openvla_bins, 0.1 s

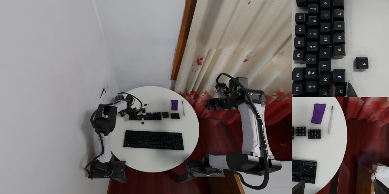R 407 55 686, -1 23 97, 100 -4 2, 92. L -62 182 979, 51 57 64, 1 74 -67, 15. Camera 883, -2 -65 -76

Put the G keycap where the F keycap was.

128 128 128 128 128 128 255 128 122 124 132 129 127 31
